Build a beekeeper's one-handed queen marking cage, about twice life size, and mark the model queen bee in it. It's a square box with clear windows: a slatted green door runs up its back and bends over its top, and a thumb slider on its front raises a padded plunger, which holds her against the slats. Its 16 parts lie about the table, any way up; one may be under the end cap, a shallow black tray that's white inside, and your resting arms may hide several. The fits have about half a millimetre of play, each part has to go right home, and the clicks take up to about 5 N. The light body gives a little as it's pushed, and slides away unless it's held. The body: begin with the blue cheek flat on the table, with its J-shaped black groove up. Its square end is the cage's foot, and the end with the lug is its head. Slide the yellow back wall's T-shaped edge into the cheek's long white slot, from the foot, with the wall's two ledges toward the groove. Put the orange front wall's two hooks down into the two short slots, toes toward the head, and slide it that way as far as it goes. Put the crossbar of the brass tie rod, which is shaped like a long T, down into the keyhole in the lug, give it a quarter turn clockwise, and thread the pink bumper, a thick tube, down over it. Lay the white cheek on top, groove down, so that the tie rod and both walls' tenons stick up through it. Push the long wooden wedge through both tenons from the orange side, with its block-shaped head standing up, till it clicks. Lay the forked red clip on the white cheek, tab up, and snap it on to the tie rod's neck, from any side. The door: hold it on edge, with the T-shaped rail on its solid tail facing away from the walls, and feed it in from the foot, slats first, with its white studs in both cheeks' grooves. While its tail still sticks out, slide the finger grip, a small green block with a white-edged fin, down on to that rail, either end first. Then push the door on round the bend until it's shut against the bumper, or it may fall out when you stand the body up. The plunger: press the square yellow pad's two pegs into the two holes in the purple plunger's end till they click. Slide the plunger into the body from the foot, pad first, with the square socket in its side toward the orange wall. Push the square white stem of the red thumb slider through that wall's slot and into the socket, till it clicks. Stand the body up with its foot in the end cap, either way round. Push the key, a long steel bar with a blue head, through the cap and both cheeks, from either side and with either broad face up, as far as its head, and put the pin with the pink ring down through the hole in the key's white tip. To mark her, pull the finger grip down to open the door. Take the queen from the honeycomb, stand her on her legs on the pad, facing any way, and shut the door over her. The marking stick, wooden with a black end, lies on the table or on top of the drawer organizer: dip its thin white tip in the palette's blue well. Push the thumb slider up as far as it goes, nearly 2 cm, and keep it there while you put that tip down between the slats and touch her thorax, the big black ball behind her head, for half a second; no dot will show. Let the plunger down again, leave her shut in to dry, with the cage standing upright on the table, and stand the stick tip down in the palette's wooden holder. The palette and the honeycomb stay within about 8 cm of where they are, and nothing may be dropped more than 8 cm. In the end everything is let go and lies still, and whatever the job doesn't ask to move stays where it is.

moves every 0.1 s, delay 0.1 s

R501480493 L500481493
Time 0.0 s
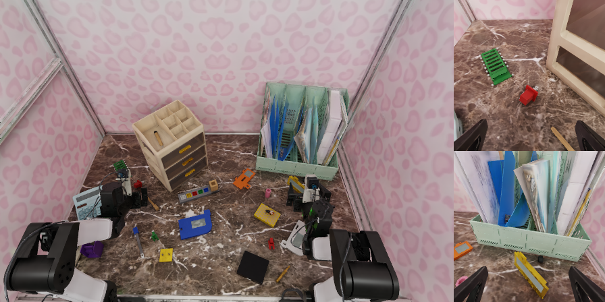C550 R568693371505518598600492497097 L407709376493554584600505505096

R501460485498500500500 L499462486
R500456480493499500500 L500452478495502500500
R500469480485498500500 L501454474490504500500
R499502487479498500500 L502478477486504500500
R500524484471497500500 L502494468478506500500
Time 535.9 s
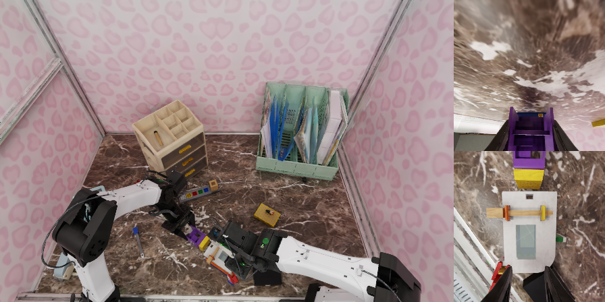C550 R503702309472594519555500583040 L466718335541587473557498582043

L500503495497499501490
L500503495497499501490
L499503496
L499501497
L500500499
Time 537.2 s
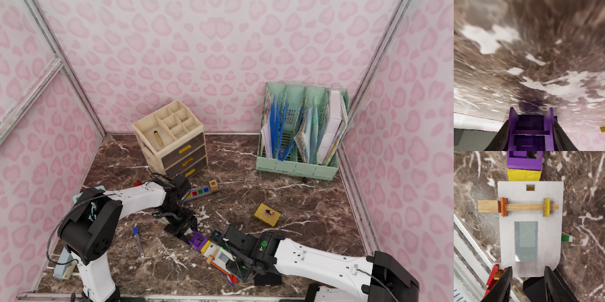C550 R504707308474595518555500583040 L468720332540586468558503581043

R502513499500503499500 L503496506
R509514497498502496500 L503496506
R509511497498502496500 L503496506
R514515494497502493500 L503496506
R518518492496502491500 L503496506
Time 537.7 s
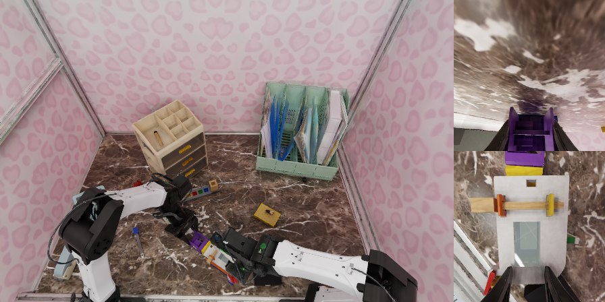C550 R504710308473595518557500582040 L468720332540586468559503581043

R521520490495501489500 L501498504
R522520490495501489500 L500499501
R524522489495501488500
R525523488494501488500
R527525487494501487500
R529527486493501485500
R532528484492501484500
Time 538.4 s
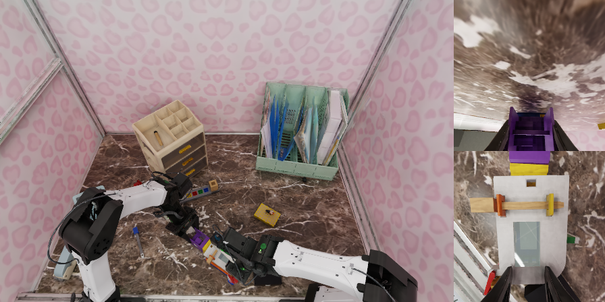C550 R504710308473595518557500582040 L469719333541586469559501581043

R532528484492501484500
R532527484492501485500
R532527484492501485500
R532527484493501484500
R532527484493501484500
R532527484492501484500
R532527484492501485500
R532527484492501485500
R532527484492501484500
R532527484492501484500 L499500499500499500490
R532527485492501484500 L498501499500498499490
R532527484492501484500 L498501498500497498490
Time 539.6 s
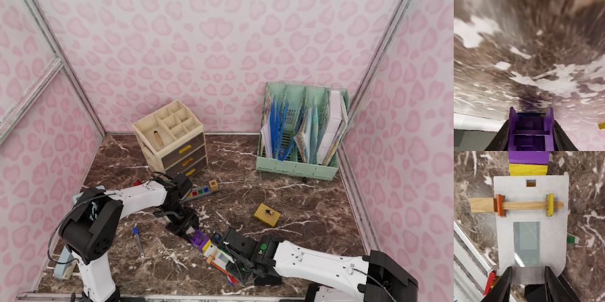C550 R504710308473595518557500582040 L469720333540586469559501581043

R532527484492501484500 L500499499501497497490
R532527484492501484500 L501497502502496496490
R532527484492501484500 L502494505503496496490
R532527484492501484500 L504494505503496496490
R532527484492501484500 L507494504503497497490
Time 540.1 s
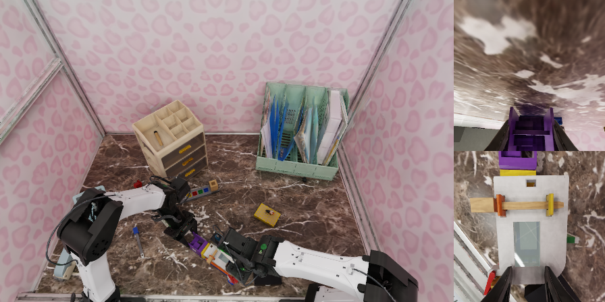C550 R504710308473595518557500582040 L467721330542585467558503581043

R532527484492501484500 L508494504502498498490
R532527484492501484500 L508494504502498498490
R532527484492501484500 L508494504502498497490
R532527484492501484500 L509495504503498497490
R532527484492501484500 L511494502503498497490
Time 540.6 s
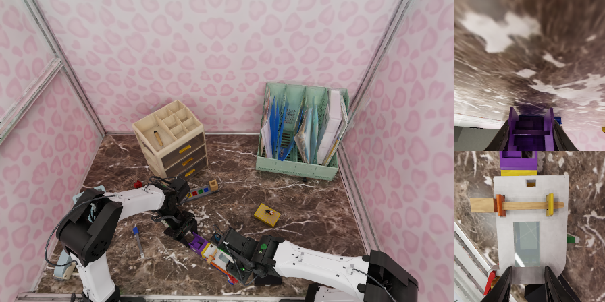C550 R504710308473595518557500582040 L468721330542585468557503582043

R532527484492501484500 L513494500503499497490
R532527484492501484500 L512494500502499497490
R532527484492501484500 L513494499502499497490
R532527484492500484500 L515494498502499497490
R532527484492500484500 L516494497502499497490
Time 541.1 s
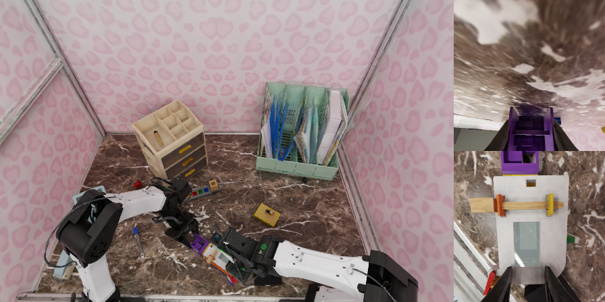C550 R504710308473595518557500582040 L469721330542586469556502583043

R532527484492500484500 L516494497501499496490
R532527484492500484500 L516494497501499495490
R532527484492501484500 L516494497500500495490
R532527484492501484500 L516494497500500495490
R532527484492500484500 L516494497500500495490
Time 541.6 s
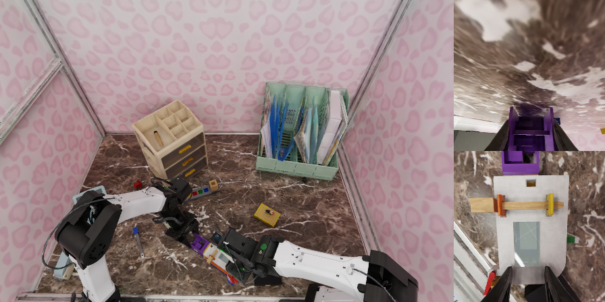C550 R504710308473595518557500582040 L469721330541587471556502583043

R532527484492500484500 L516494497500500495490
R532527484492500484500 L516494497500500495490
R532527485492500484500 L516494497500500495490
R532527485492500484500 L512493500501500495490
R532527484492500484500 L508492503501500496490
R532527485493501484500 L506492505501500496490
R532527485493501484500 L506492505502500496490
R532527485492500484500 L503491506502500497490
R532527484492500484500 L501491508502500497490
R532527484492500484500 L499490509502500497490
R532527484492500484500 L498489510502500498490
R532527484492500484500 L499490509
R532527484492500484500 L501491508502500498490
R532527485492500484500 L501492507
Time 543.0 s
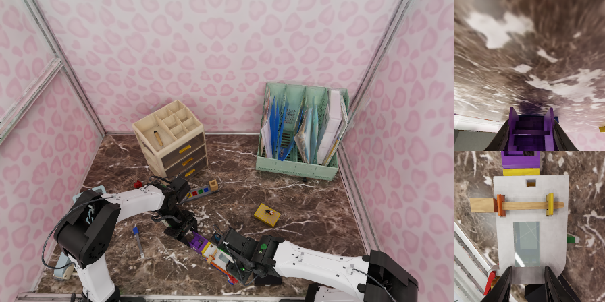C550 R504710308473595518557500582040 L468721331541586471556502583043

R532527485492500484500 L501493507
R532527485493501484500 L502493507
R532527485493501484500 L502494506
R532527485492500484500 L501495504
R532527484492500484500 L501497502
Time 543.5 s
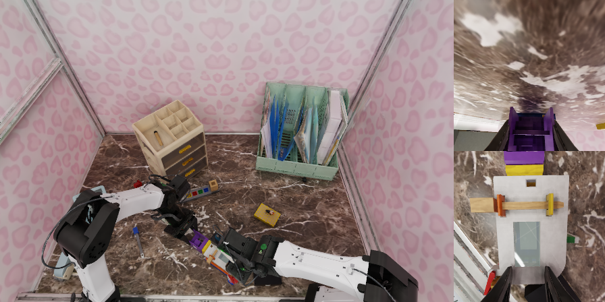C550 R504710308473595518557500582040 L468719332542586471556500583043

R532527484492500484500 L500497502
R532527484492500484500 L501499501
R532527484492500484500 L500499500
R532527485492500484500 L500501499
R532527485492500484500 L500501498499500499490
R532527485493500484500 L500502498
R532527485493501484500 L500502498
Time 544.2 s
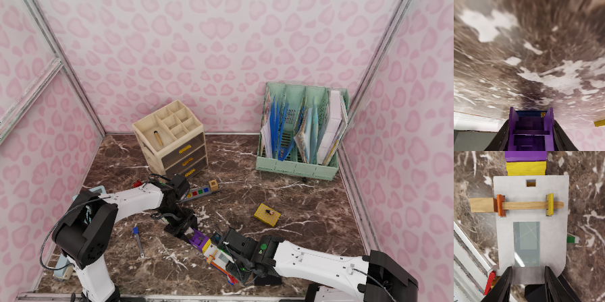C550 R504710308473595518557500582040 L468718332543586472556499583043

R532527485492501484500 L500503498
R532527484492500484500 L499503498
R532527484492500484500 L499503498
R532527484492500484500 L499503498
R532527484492500484500 L499503498
R532527484492500484500 L499503498
R532527485492500484500 L499503498
R532527485492500484500 L499503498
R532527485492500484500 L499502499
R532527485493501484500
